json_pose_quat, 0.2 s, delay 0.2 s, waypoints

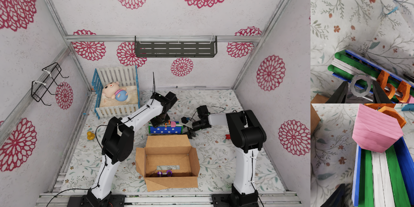R 370 -91 12, -3 87 -50, 100 2 -1, 65. L 377 44 92, 19 9 -98, 47 -89 0, 38. Camera -57 52 803, 64 1 -77, -1 -100 -1
{"right": {"position": [0.370, -0.091, 0.012], "rotation": [0.361, -0.606, -0.618, -0.347], "gripper": 0.065}, "left": {"position": [0.377, 0.044, 0.092], "rotation": [0.023, -0.966, -0.238, -0.102], "gripper": 0.038}}

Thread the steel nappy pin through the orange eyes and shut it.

{"right": {"position": [0.370, -0.091, 0.027], "rotation": [0.370, -0.600, -0.616, -0.351], "gripper": 0.066}, "left": {"position": [0.362, 0.044, 0.117], "rotation": [0.038, -0.972, -0.215, -0.090], "gripper": 0.037}}
